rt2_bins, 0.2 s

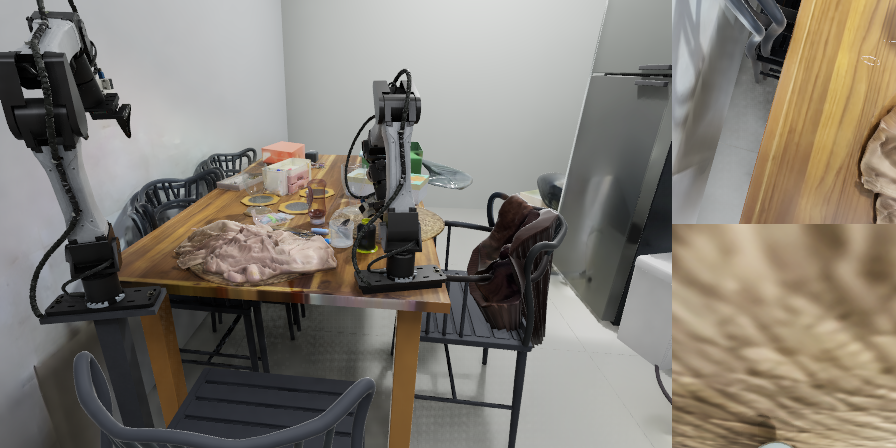R 263 -375 26, -33 -20 -92, 54 -84 -1, 17. L 271 347 314, 46 -1 -89, 0 -100 2, 93. Camera -727 -57 451, 92 -14 -37, -15 -99 0

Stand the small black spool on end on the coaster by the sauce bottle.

0 129 130 135 131 120 125 218 128 128 128 128 128 128 0
